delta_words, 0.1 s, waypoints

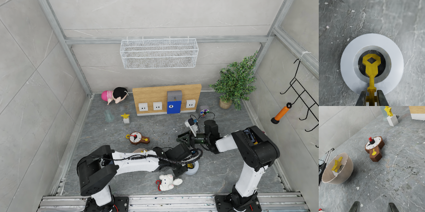R 98 799 438, -95 25 16, 27 53 80, 31. L 112 816 295, 49 84 21, 39 0 -92, 15. Camera 879, -1 76 65, 100 1 0

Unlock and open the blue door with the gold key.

R right 30 up 17 near 38 tipnear 5 tipleft 2 close 1 L left 6 up 27 near 8 tipaway 0 close 7
